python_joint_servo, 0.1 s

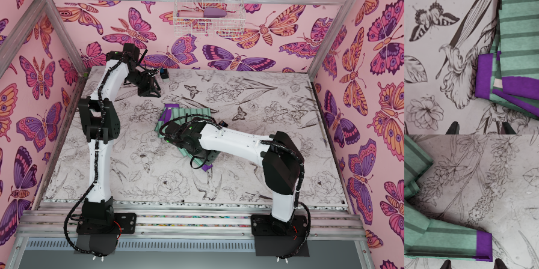R joints 60 106 86 -73 27 103, 233 -51 121, 36 -26 -90, -66 -75 -4, 31. L joints -6 142 138 -72 32 75, 516 161 114, 15 -55 -82, -99 -12 -10, 32. Camera -183 -13 926, 52 -1 -86, 1 -100 2
right.servo_j([1.054, 1.854, 1.509, -1.272, 0.469, 1.792])
right.gripper.move(0.031)
left.servo_j([-0.105, 2.473, 2.408, -1.261, 0.556, 1.312])
left.gripper.move(0.032)

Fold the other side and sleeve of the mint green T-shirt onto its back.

right.servo_j([1.074, 1.900, 1.500, -1.295, 0.438, 1.870])
right.gripper.move(0.032)
left.servo_j([-0.127, 2.503, 2.440, -1.253, 0.486, 1.379])
